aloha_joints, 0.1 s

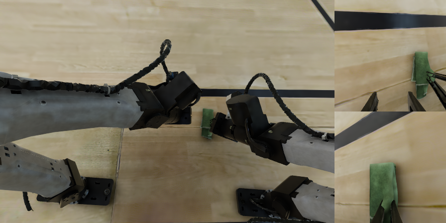R joints 36 73 20 0 4 47, 238 -123 26, 53 30 -79, -10 -91 -41, 9. L joints -54 88 49 -17 -10 -51, 239 -4 78, 45 -34 -83, -9 -94 34, 41. Camera -25 42 562, 48 -1 -88, 6 -100 4
[-0.951, 1.542, 0.851, -0.305, -0.173, -0.894, 0.44, 0.622, 1.275, 0.353, -0.001, 0.064, 0.826, 0.09]

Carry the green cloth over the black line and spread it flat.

[-0.951, 1.542, 0.851, -0.305, -0.173, -0.894, 0.43, 0.642, 1.242, 0.408, -0.105, 0.099, 0.828, 0.00]
